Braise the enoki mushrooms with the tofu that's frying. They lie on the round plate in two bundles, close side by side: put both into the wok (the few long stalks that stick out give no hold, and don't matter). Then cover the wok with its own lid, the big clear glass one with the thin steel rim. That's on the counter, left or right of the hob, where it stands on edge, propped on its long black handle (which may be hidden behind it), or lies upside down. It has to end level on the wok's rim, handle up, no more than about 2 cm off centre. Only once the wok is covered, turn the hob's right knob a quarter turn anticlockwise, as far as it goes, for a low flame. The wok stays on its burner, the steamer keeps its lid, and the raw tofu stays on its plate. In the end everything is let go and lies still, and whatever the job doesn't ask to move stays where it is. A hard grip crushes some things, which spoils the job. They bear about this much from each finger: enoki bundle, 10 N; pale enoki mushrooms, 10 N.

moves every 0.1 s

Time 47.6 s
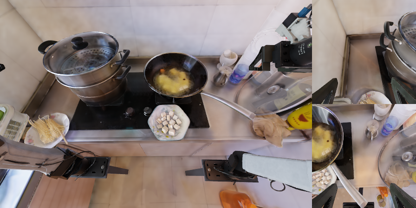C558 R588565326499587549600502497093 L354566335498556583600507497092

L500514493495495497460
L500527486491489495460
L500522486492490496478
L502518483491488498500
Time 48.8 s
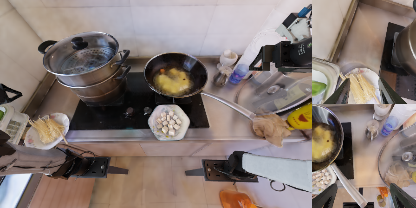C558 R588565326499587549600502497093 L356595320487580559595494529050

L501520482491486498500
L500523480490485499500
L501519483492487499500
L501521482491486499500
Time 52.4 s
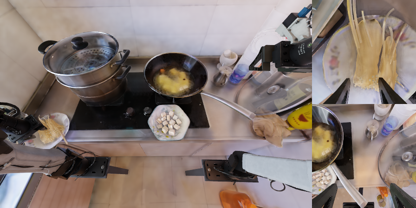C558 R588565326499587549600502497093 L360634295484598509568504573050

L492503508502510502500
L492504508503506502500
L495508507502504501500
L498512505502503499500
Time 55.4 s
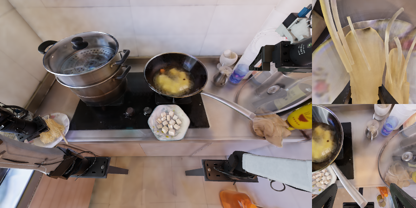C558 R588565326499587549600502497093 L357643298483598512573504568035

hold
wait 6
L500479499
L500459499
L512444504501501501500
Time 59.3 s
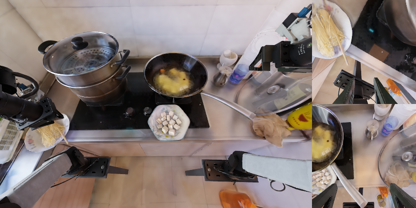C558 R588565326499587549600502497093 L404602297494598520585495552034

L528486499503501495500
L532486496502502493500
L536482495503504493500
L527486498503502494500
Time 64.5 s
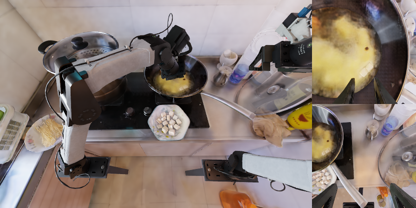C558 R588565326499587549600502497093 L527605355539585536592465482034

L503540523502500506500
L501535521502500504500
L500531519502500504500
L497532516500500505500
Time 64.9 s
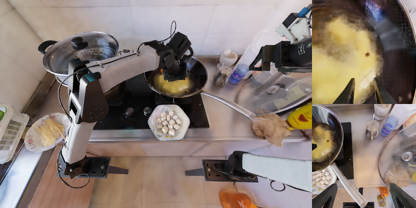C558 R588565326499587549600502497093 L530610358539584537592466480034

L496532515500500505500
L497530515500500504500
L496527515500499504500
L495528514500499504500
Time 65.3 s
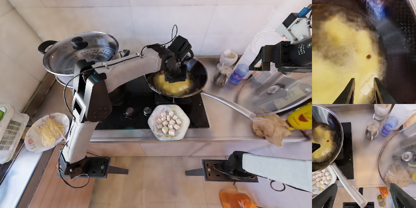C558 R588565326499587549600502497093 L532614360539584538592467480034

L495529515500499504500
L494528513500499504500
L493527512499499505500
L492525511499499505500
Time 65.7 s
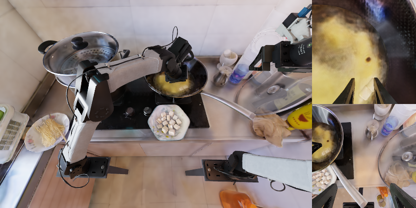C558 R588565326499587549600502497093 L533615361539584538592466479034

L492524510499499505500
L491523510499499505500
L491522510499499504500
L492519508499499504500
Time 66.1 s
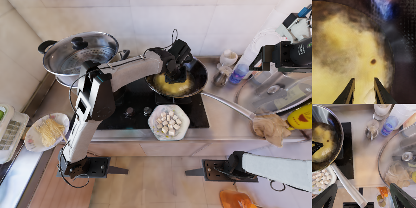C558 R588565326499587549600502497093 L531619362537585538593469480034

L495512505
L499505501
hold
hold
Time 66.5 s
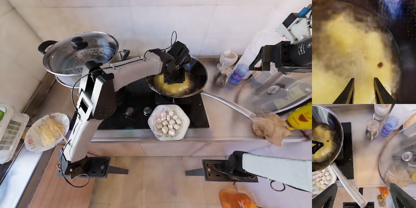C558 R588565326499587549600502497093 L530621363535586538593470480034

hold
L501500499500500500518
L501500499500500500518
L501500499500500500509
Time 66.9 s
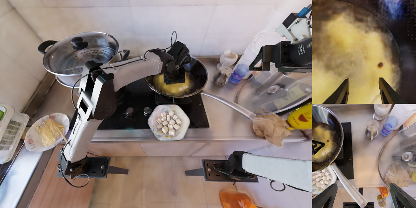C558 R588565326499587549600502497093 L530621363535586538593470480051

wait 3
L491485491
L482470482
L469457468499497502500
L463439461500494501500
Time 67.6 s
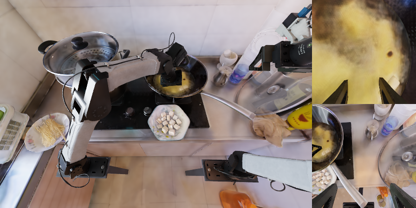C558 R588565326499587549600502497093 L523619357529589535595475483051

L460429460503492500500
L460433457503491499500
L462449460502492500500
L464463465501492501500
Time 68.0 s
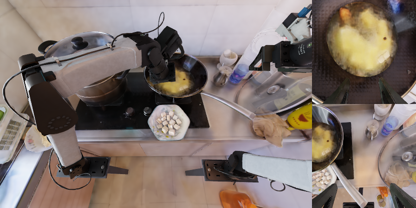C558 R588565326499587549600502497093 L511601346526589538597477489051

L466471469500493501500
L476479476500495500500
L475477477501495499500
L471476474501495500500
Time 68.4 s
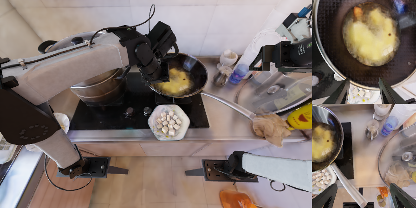C558 R588565326499587549600502497093 L503596340521590539598479494051

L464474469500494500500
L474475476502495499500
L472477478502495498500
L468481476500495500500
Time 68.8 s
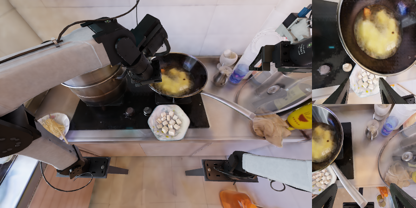C558 R588565326499587549600502497093 L494589333519590540598480498051

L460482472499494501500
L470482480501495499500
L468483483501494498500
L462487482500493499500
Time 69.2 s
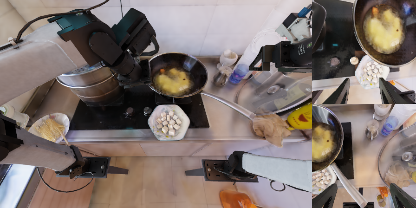C558 R588565326499587549600502497093 L486584327517590540598481502051

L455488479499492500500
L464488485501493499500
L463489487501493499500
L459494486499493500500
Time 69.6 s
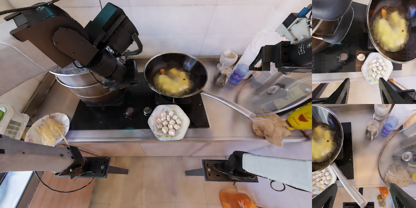C558 R588565326499587549600502497093 L475581323514590541598481507051

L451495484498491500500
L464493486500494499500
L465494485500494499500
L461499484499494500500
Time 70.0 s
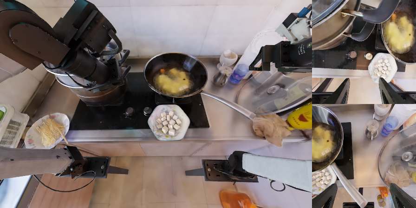C558 R588565326499587549600502497093 L464579320511590542597482515051

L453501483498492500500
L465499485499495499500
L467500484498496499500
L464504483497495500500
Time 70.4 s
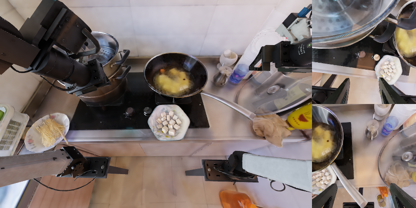C558 R588565326499587549600502497093 L451578317507591542596482524051

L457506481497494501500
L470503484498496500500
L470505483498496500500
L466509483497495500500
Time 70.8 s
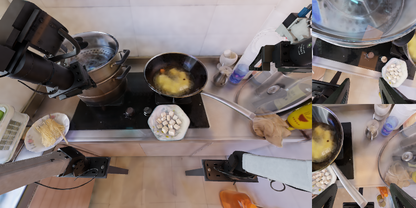C558 R588565326499587549600502497093 L439578314502591541593484532051

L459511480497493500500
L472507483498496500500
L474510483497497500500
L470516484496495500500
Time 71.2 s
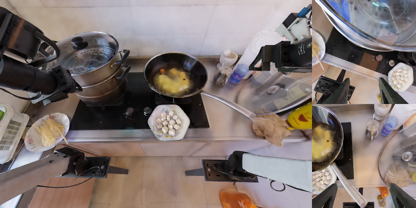C558 R588565326499587549600502497093 L427580311496592540590486542051

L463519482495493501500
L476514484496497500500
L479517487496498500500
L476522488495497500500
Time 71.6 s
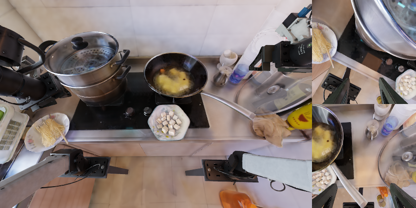C558 R588565326499587549600502497093 L416584308490593535585490552051

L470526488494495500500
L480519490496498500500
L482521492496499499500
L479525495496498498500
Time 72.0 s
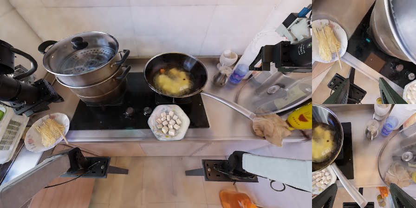C558 R588565326499587549600502497093 L406590307486595529580494559051

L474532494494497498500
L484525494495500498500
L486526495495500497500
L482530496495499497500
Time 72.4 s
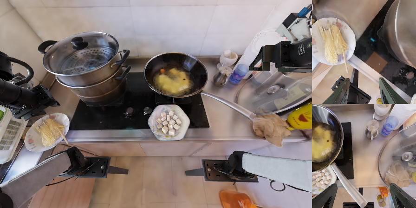C558 R588565326499587549600502497093 L397598306484596523577498564051

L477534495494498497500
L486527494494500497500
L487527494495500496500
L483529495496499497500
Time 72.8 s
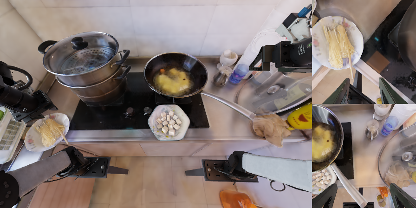C558 R588565326499587549600502497093 L388606306484597517574501567051

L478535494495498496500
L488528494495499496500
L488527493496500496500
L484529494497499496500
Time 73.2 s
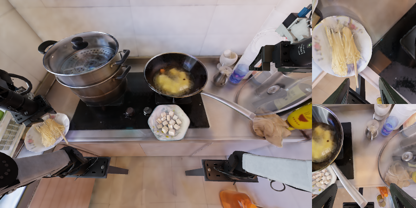C558 R588565326499587549600502497093 L380614306484598512572503569051

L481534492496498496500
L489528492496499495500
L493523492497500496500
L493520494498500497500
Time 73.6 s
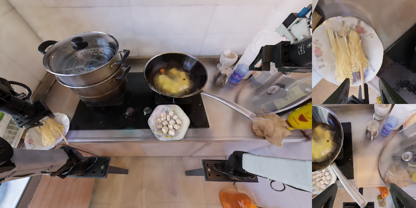C558 R588565326499587549600502497093 L374622305486599508571505571051

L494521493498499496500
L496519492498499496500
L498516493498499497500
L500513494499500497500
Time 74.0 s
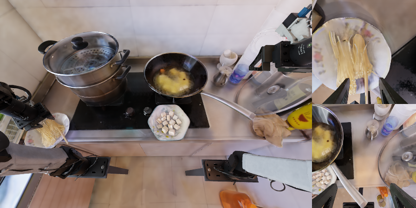C558 R588565326499587549600502497093 L370627304487599506570505571051

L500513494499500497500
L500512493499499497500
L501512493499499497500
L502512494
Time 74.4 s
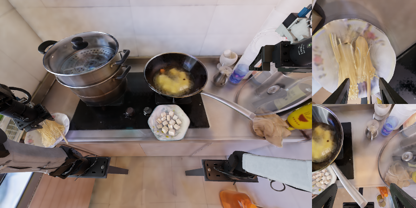C558 R588565326499587549600502497093 L368629304487599505569505572051

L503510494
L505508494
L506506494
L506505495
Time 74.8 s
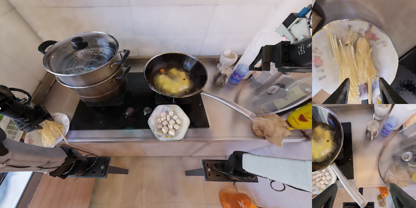C558 R588565326499587549600502497093 L368630304488599504570505572051

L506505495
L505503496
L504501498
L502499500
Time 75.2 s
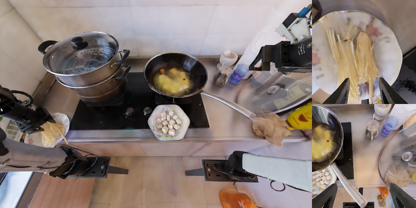C558 R588565326499587549600502497093 L369632302490599503569505572051

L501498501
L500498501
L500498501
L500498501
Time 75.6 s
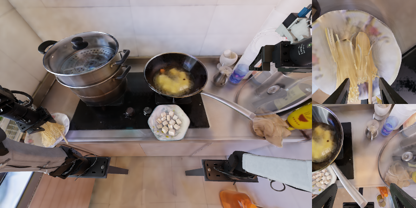C558 R588565326499587549600502497093 L369632302490599504569504572051

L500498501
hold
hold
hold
